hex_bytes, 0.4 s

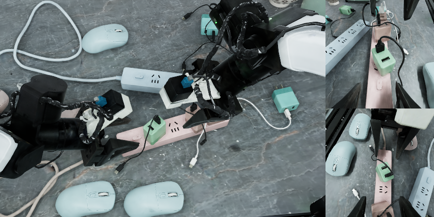R 37 606 345, -64 76 -13, -37 -16 92, 47. L -69 669 331, 83 49 26, 30 -1 -96, 56. Camera 724, 0 87 50, 100 0 0

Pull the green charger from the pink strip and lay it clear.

82E8589008ED84582B7757FF8008008007FC7FD629
